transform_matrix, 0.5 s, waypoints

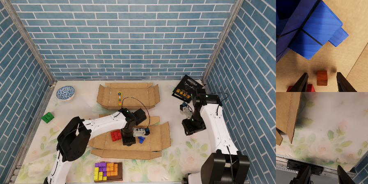R 231 -326 169, -1 0 -100, 34 -94 -1, 44. L 253 -17 22, -1 1 -100, -99 -16 1, 50. Camera -119 -62 895, 64 -1 -77, -1 -100 0
right matrix: 0.939 0.344 -0.014 0.231 0.344 -0.939 0.004 -0.326 -0.011 -0.009 -1.000 0.169; gripper: 0.044
left matrix: 0.159 -0.987 -0.007 0.253 -0.987 -0.159 0.010 -0.017 -0.011 0.005 -1.000 0.022; gripper: 0.050

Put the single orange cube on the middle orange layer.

right matrix: 0.939 0.344 -0.015 0.231 0.344 -0.939 0.004 -0.326 -0.012 -0.009 -1.000 0.169; gripper: 0.043
left matrix: 0.150 -0.989 0.001 0.254 -0.989 -0.150 0.004 -0.018 -0.004 -0.001 -1.000 0.024; gripper: 0.051
